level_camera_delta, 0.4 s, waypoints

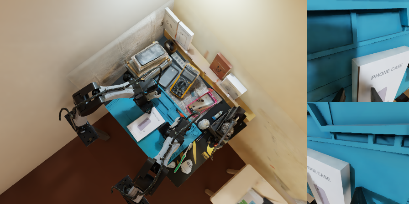R 45 1376 149, -32 87 37, 53 49 -69, 0. L -34 1366 247, 28 88 -39, 56 -47 -68, 35. Camera 1392, 0 98 21, 100 0 0

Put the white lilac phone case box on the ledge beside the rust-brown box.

R503501498500501499500 L503498502498501500501
